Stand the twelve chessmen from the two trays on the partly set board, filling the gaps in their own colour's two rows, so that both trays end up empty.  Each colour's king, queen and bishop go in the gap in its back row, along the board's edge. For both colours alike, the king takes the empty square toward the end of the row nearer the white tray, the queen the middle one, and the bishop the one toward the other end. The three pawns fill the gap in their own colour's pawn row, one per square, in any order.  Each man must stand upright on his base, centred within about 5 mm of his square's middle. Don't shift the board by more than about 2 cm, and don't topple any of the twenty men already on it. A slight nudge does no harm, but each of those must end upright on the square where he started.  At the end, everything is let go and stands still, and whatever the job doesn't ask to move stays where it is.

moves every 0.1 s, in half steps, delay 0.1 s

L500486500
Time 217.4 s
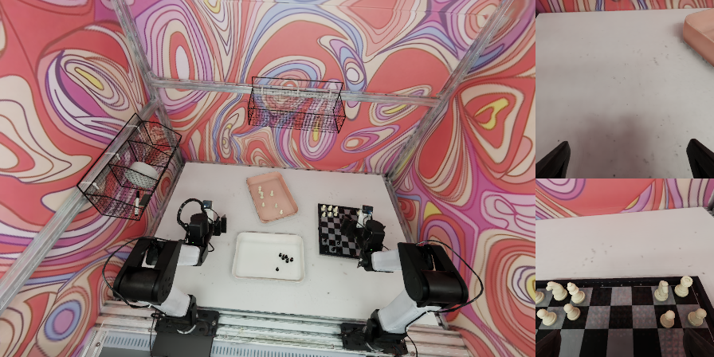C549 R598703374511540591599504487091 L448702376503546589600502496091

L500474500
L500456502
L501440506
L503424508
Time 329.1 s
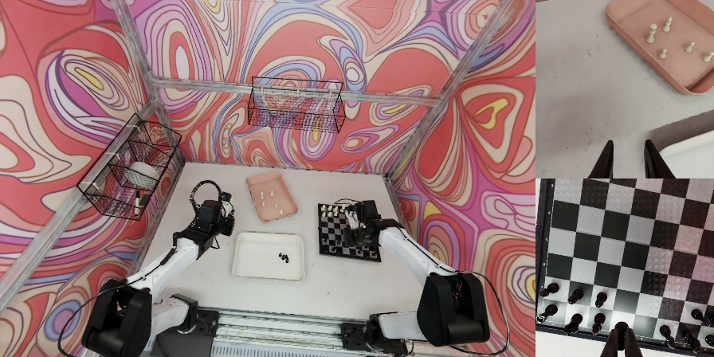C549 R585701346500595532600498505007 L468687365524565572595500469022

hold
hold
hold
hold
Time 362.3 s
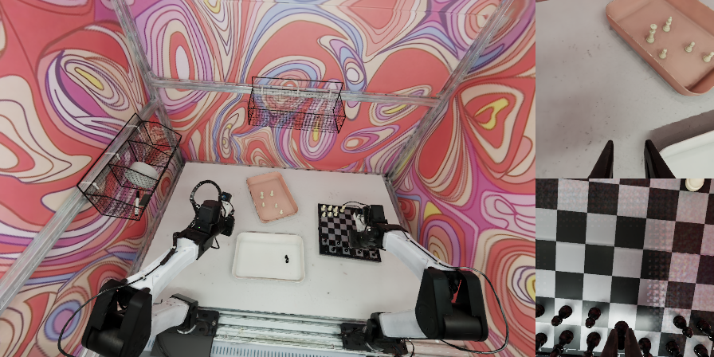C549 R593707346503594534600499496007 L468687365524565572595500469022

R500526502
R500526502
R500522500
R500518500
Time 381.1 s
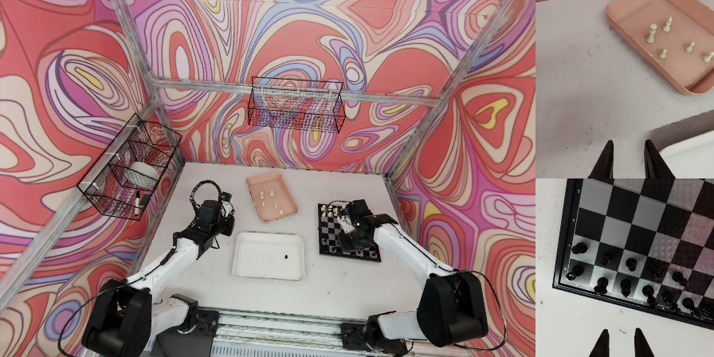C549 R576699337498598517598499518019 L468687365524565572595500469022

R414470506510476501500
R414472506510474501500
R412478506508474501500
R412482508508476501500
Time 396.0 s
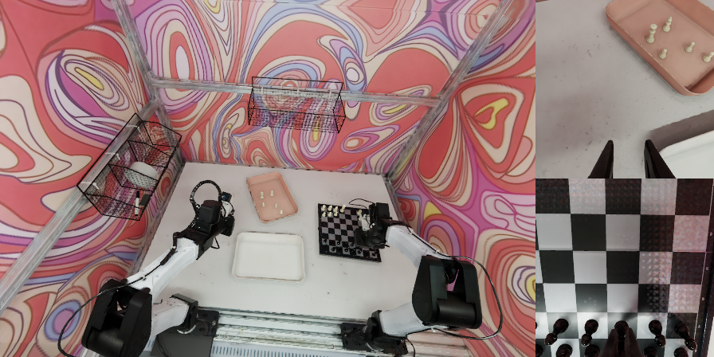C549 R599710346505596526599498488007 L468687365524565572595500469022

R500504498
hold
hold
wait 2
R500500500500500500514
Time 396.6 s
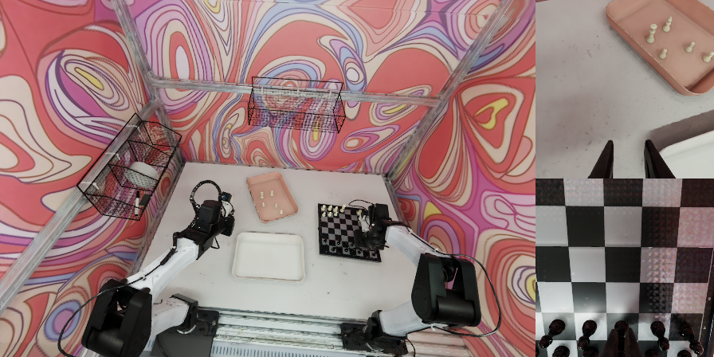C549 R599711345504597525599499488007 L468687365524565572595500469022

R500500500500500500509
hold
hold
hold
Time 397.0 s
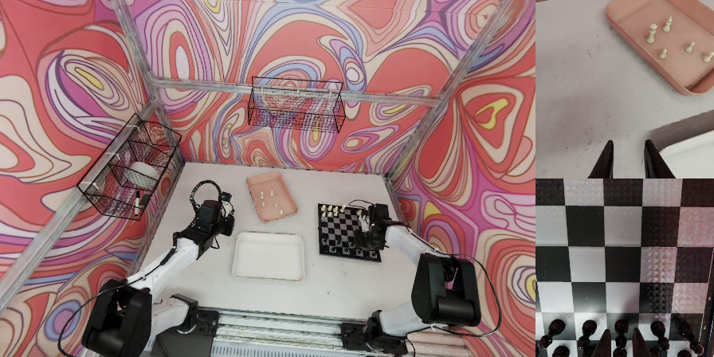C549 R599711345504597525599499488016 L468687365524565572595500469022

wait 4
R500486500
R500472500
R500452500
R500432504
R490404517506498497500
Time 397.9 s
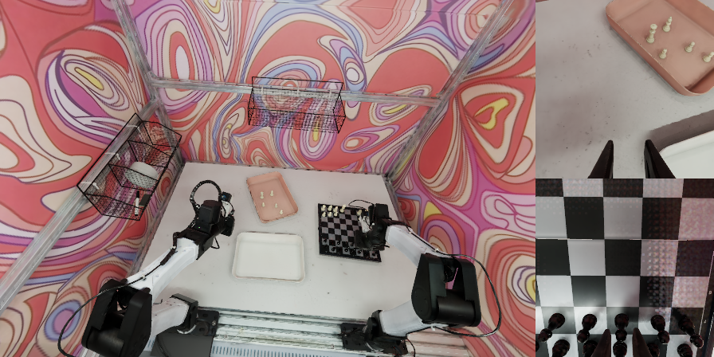C549 R599709344504597523599499488016 L468687365524565572595500469022

R478390522508494497500
R457410532510490497500
R437438538512488497500
R429460541512488499500
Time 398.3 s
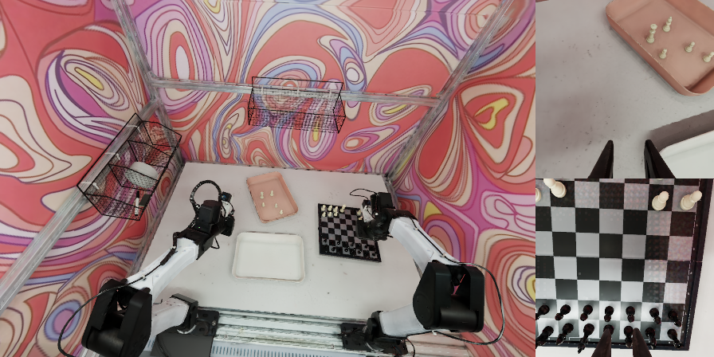C549 R596697350503596529600499492016 L468687365524565572595500469022

R430472551514490499500
R433476562518492498500
R432482571520492496500
R451480561520496496500
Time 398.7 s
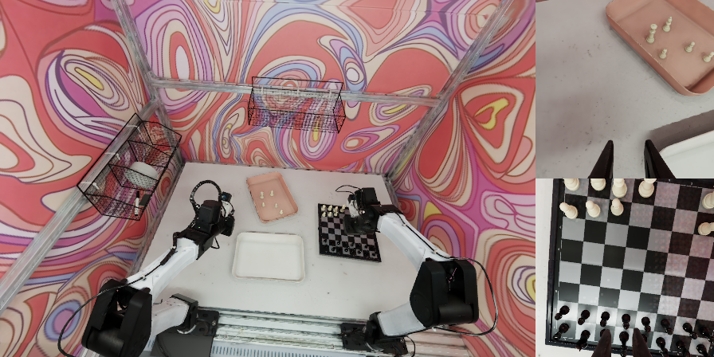C549 R584696355500595532600500501016 L468687365524565572595500469022

R452476567522496498500
R448474571524494498500
R433474581526490500500
R444474567524492500500
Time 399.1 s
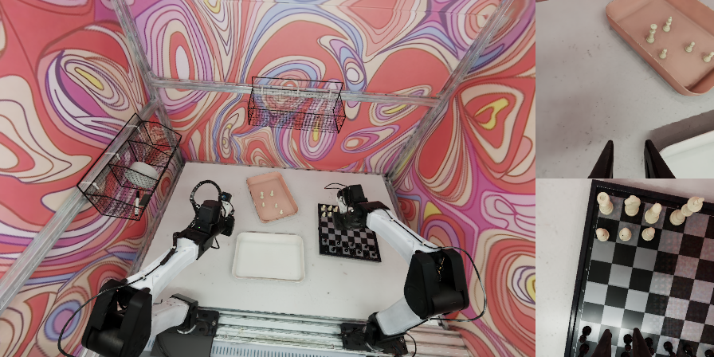C549 R575696362498593537600499507016 L468687365524565572595500469022

R446472569524494500500
R443472574526494500500
R427472583528490501500
R440472568524492502500
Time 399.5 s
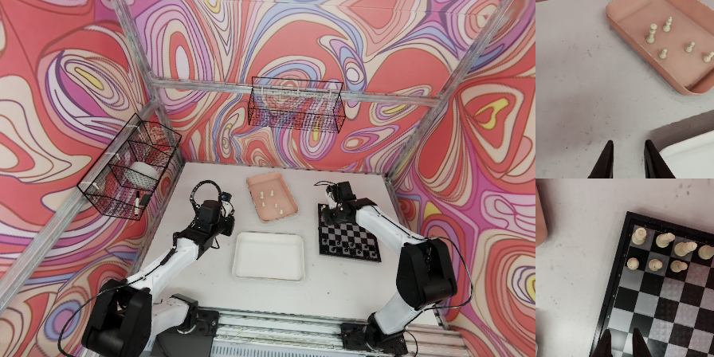C549 R566697369495590542599499514016 L468687365524565572595500469022

R442470568524494502500
R439468574526492504500
R425468583528490503500
R438470568524492504500
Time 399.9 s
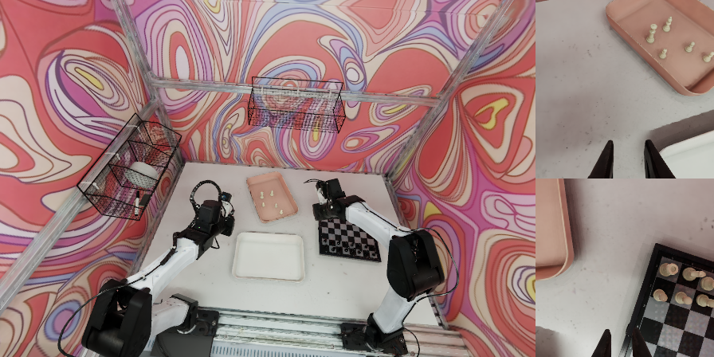C549 R557698377491588547598499519016 L468687365524565572595500469022

R436468568524492504500
R432466571526490504500
R419466582529488505500
R434468566524490504500
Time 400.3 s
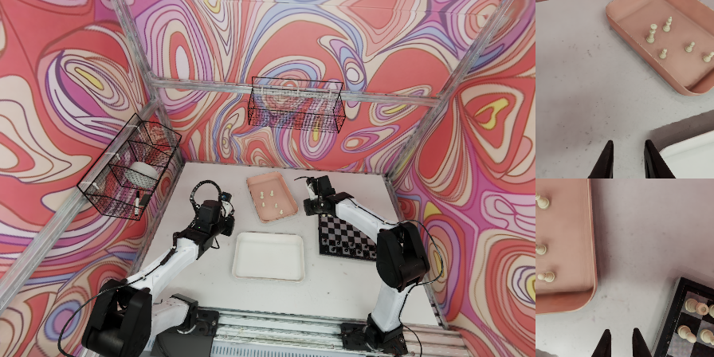C549 R548698384487584552597500525016 L468687365524565572595500469022

R434466566524488504500
R430464569527488506500
R417464578529484507500
R427466563525486506500
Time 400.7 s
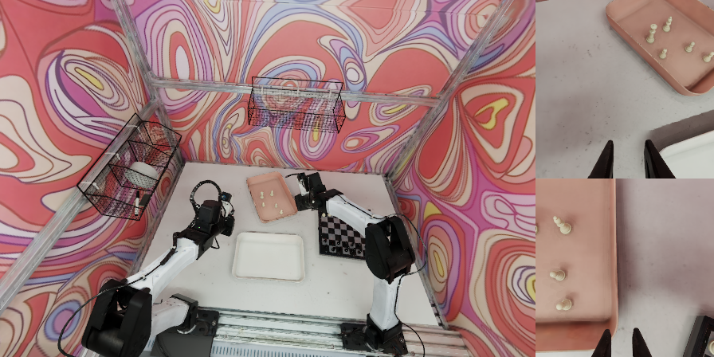C549 R540698392483581557595499530016 L468687365524565572595500469022

R425466561525486508500
R422462565527486510500
R410462575529484511500
R423464559525486510500
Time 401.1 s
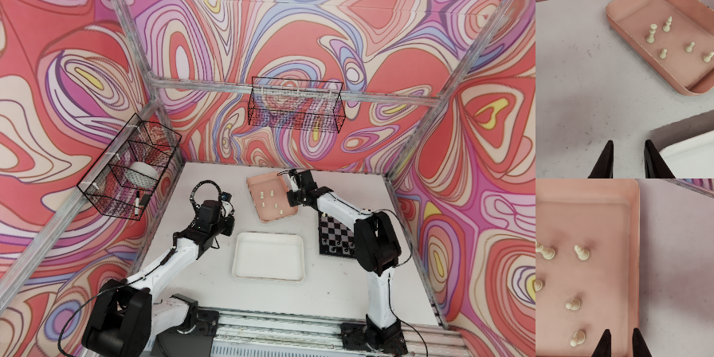C549 R531699400478577561593498536016 L468687365524565572595500469022

R423470557523486510500
R425472557523486510500
R421474562525486510500
R432476548521486510500
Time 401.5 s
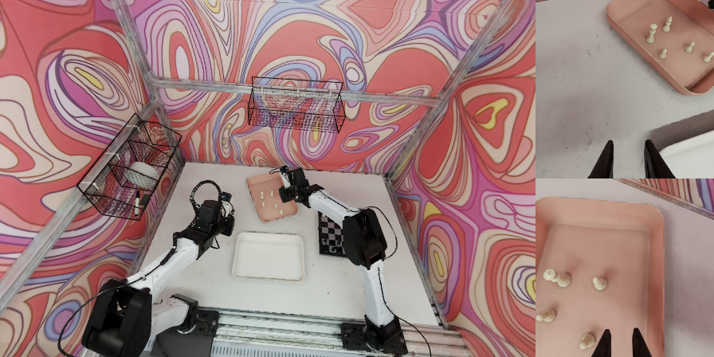C549 R522701408473572563591499541016 L468687365524565572595500469022

R443480537519488508500
R451480533519492508500
R457480532519492508500
R456480528519494508500
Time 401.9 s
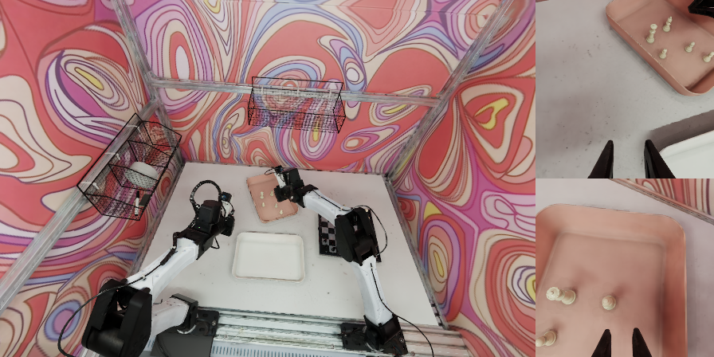C549 R517704411469570564589499545016 L468687365524565572595500469022

R458476526517494508500
R462468526517494508500
R464466523517496508500
R468470523517496508500
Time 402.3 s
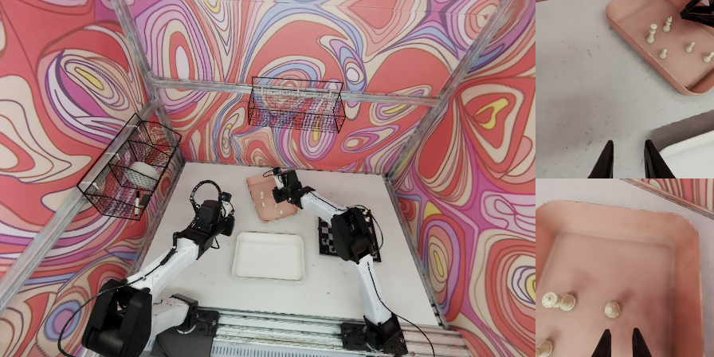C549 R515707412468570564589499546016 L468687365524565572595500469022

R470476521517496506500
R470480519515496507500
R471478517515496507500
R473474515513496505500
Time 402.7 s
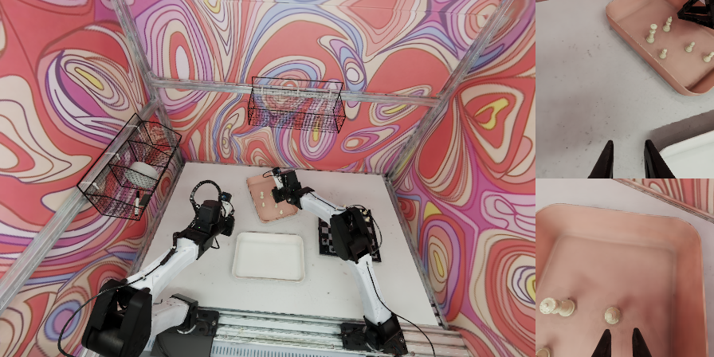C549 R515708414467568565589499546016 L468687365524565572595500469022

R473470513513496505500
R475472512513496505500
R475472512513498505500
R477474512511498505500
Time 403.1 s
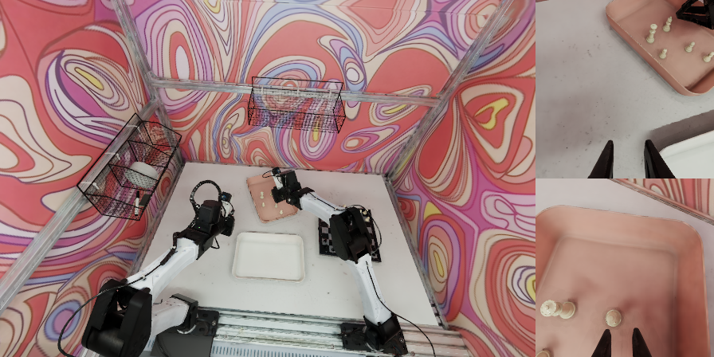C549 R514708414466567566588498547016 L468687365524565572595500469022

R483478510508498503500
R493484509506500503500
R503492506
R504498504
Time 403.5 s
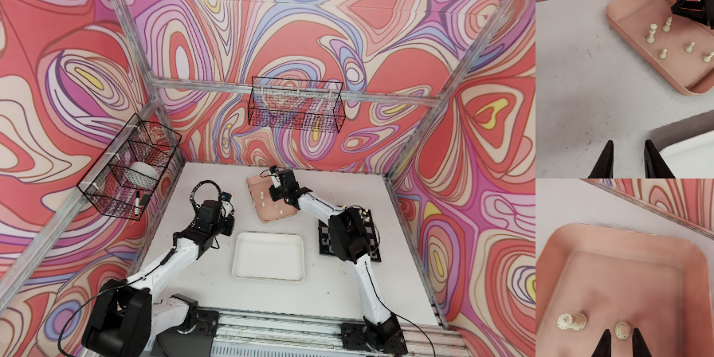C549 R511705415464564568588498548016 L468687365524565572595500469022

R506500501
R506502499
R504502500
R504502500
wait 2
R500514502498500500506
R497526506498500500506
R497524506
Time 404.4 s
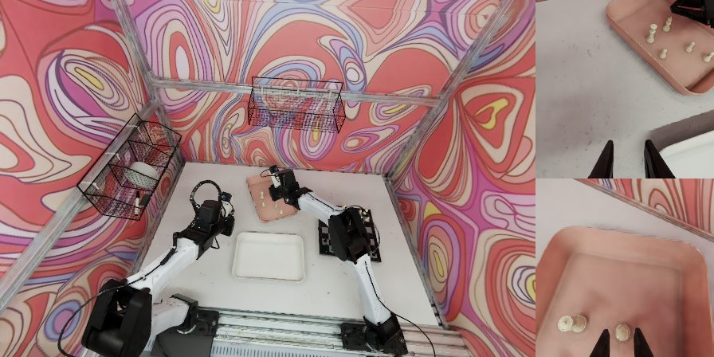C549 R510705416464563568588498548020 L468687365524565572595500469022

R495530507
R495522507
R495516509
R495510507
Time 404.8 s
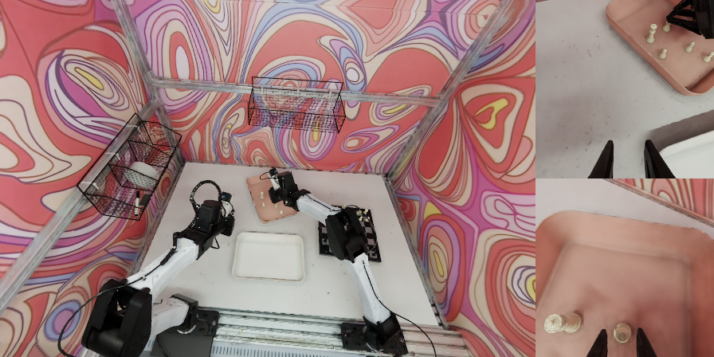C549 R510710416464565567588498548021 L468687365524565572595500469022

R496512504
R496514504
R498520502
R498526500
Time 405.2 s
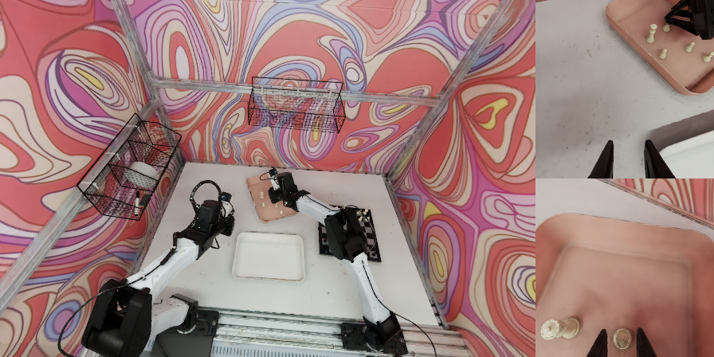C549 R510711417464563568588498548021 L468687365524565572595500469022

R500526498
R500522498
R500520496
R500518496
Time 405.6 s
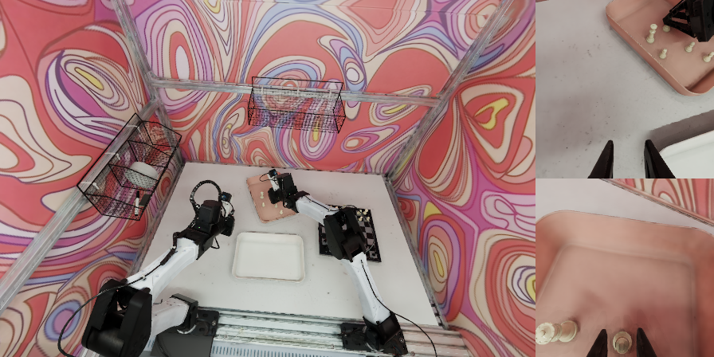C549 R510712417464563569588498548021 L468687365524565572595500469022

R500518496
R501520494
R501518494
R501516494
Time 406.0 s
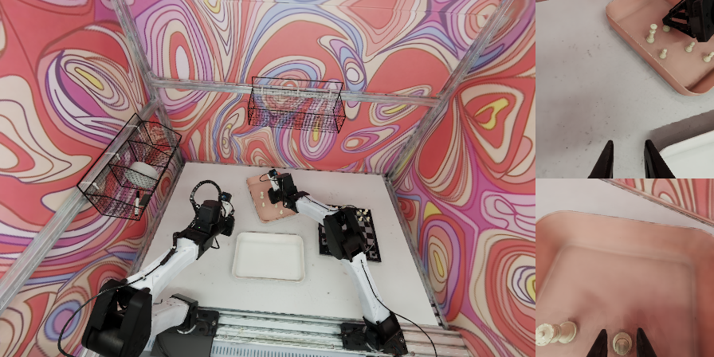C549 R510712417464563569588498548021 L468687365524565572595500469022

R501514494
R502512496
R502508498
hold
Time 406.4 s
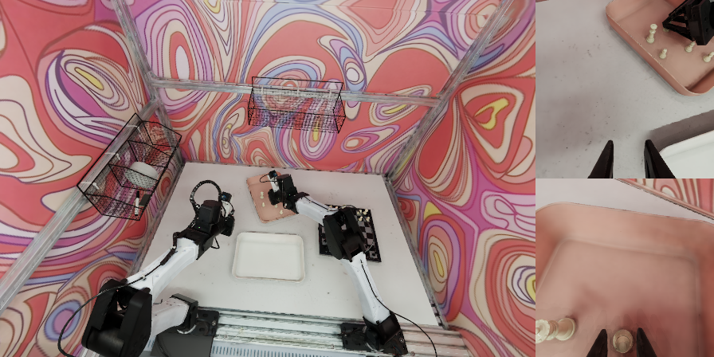C549 R510714416464564568588498548021 L468687365524565572595500469022

hold
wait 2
R500498500500500500495
R500498500500500500495
R500498500500500500494
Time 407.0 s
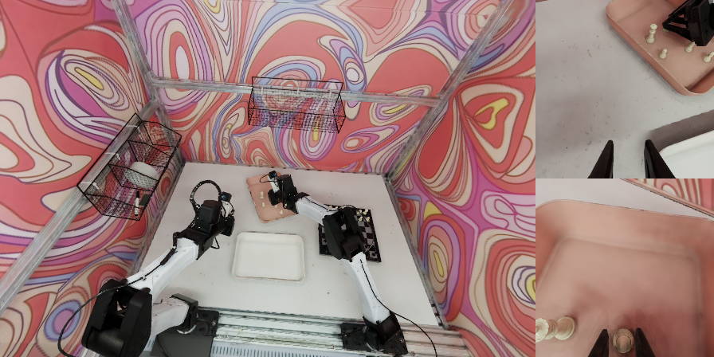C549 R510715416464564568587498548019 L468687365524565572595500469022

R500498500500500500494
R500498500500500500494
R500498500500500500495
R500498500500500500495
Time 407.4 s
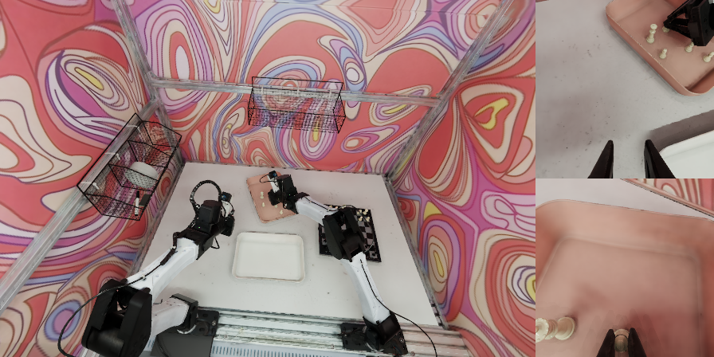C549 R510715416464564568587498548010 L468687365524565572595500469022

R500498500500500500495
R500498500500500500495
R500498500500500500495
R500498500500500500507
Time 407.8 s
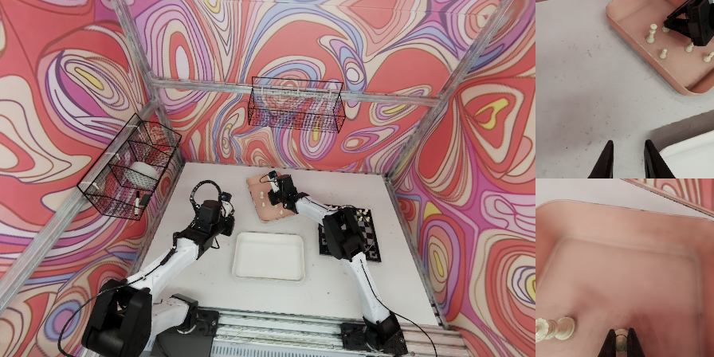C549 R510715416464564568587498548009 L468687365524565572595500469022

hold
R500484500
R500468500
R500450500
R500432500
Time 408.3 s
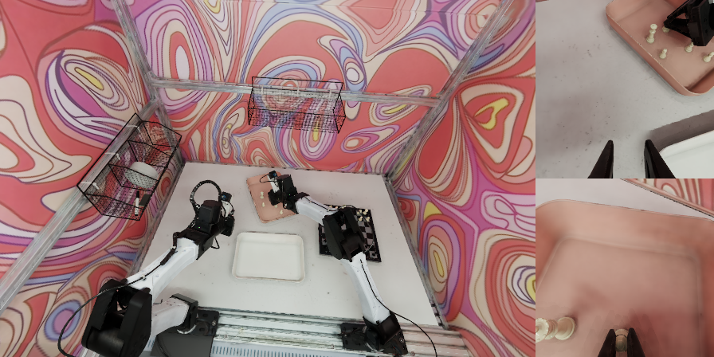C549 R510715416464564568587498548010 L468687365524565572595500469022

R504400500
R506366499502502500500
R530354493506508501500
R553352489510514503500
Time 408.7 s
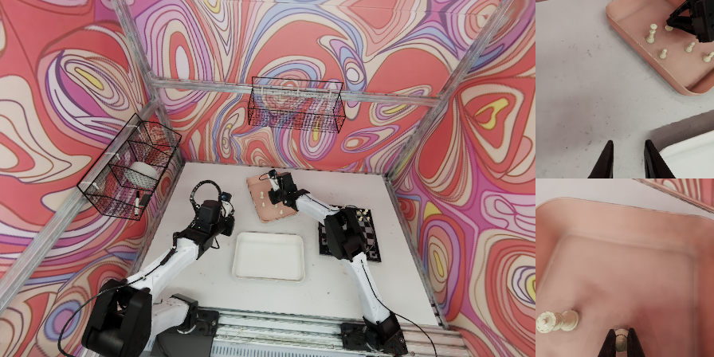C549 R510711415465567565587499548010 L468687365524565572595500469022

R571374483508520503500
R591418482506524501500
R598452479502528500500
R602466476502528500500
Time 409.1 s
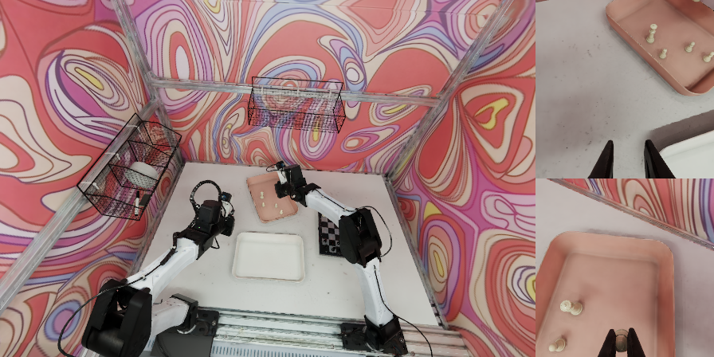C549 R519697412468566568590499543010 L468687365524565572595500469022

R574456491508522501500
R572440495514522503500
R574434495516524504500
R589440486514528503500
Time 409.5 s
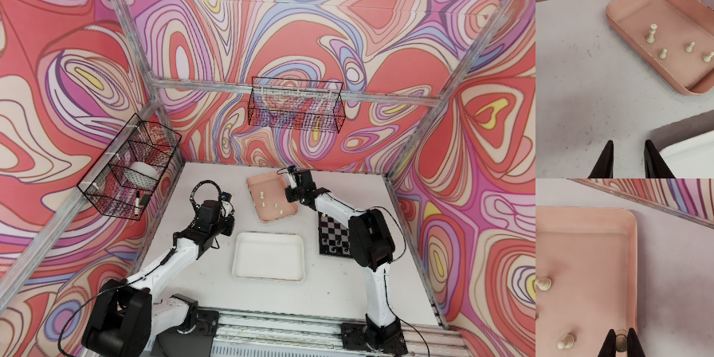C549 R531699407476569569594499534010 L468687365524565572595500469022

R574440495514524503500
R576442497516524503500
R578446493514524503500
R591452484512526501500
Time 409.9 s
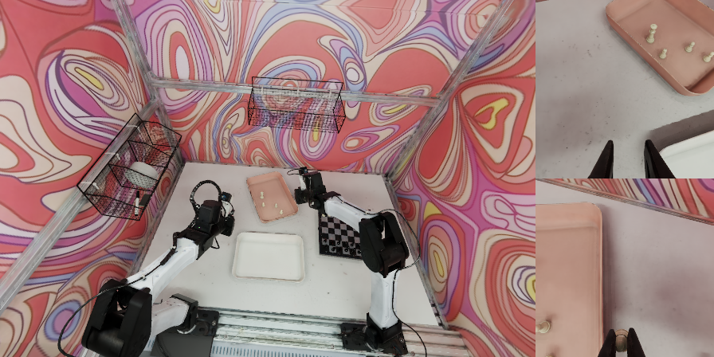C549 R543698404483568571597499524010 L468687365524565572595500469022

R576450493514522501500
R576448493514524501500
R577452489514524501500
R591456482512526501500
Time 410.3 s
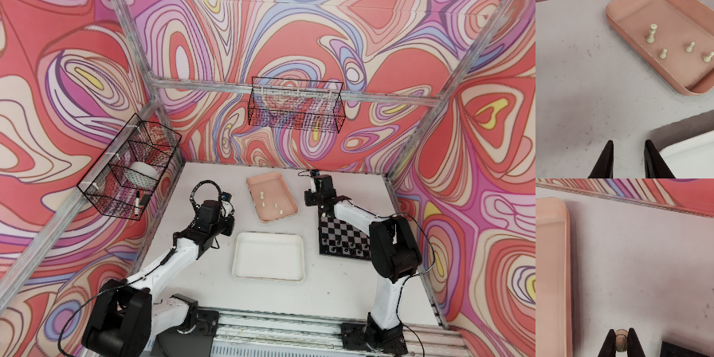C549 R554697400491568573599498514010 L468687365524565572595500469022

R577454489512524501500
R577452491514524501500
R577456489514524499500
R591460480512526499500
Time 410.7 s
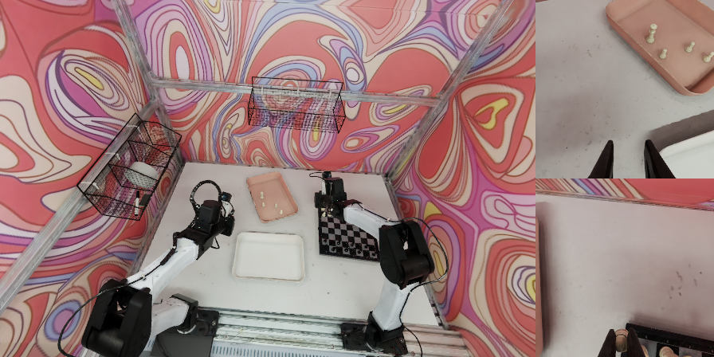C549 R565696397498567574600498504010 L468687365524565572595500469022

R577460487510522499500
R579458487512524499500
R579460485512524499500
R590464476510526497500
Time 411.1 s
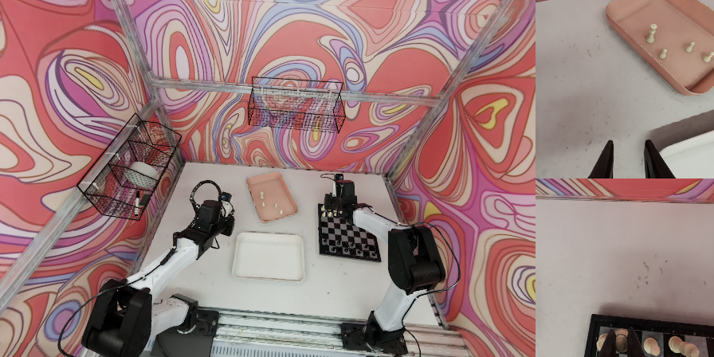C549 R577696394505567574600498494010 L468687365524565572595500469022

R577464485510522497500
R577464485510522497500
R573468483510522497500
R576474479510522497500
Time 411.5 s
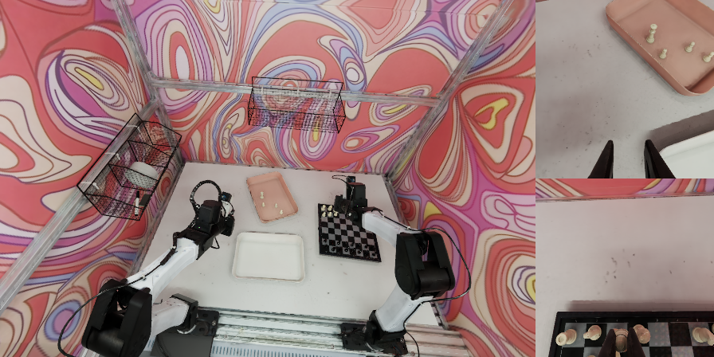C549 R588695390513567573599498485010 L468687365524565572595500469022

R567472484510520497500
R555474489510516497500
R546476494510514497500
R541478492510514497500
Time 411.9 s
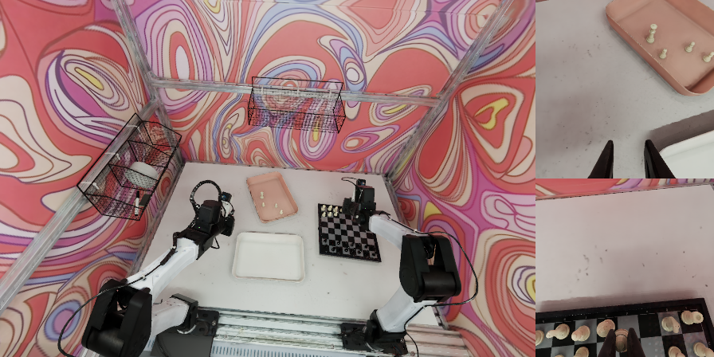C549 R597696387518567572597498477010 L468687365524565572595500469022

R538478495510512497500
R532476495510512497500
R526472498510510497500
R522476498510508497500
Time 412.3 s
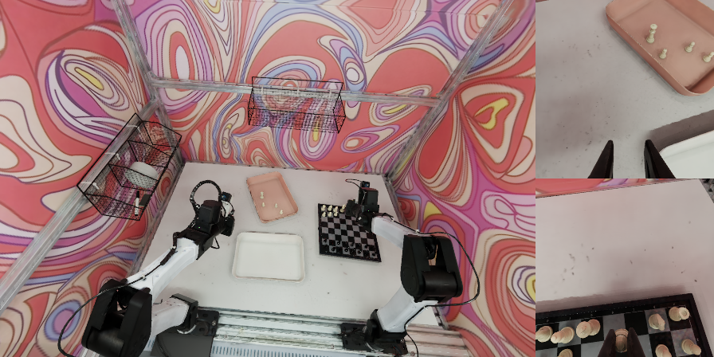C549 R601698386521567571596498474010 L468687365524565572595500469022

R522480498510508497500
R522484498510508497500
R520484500510508497500
R516480503510506497500
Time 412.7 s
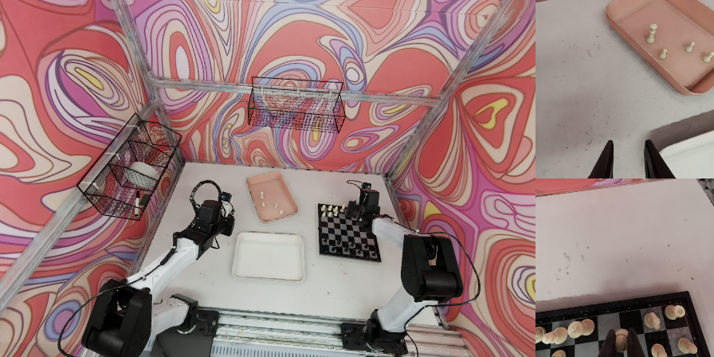C549 R602699385522567571596498472010 L468687365524565572595500469022

R514478503508506497500
R514478503508506497500
R514480501506506497500
R514480501506506497500
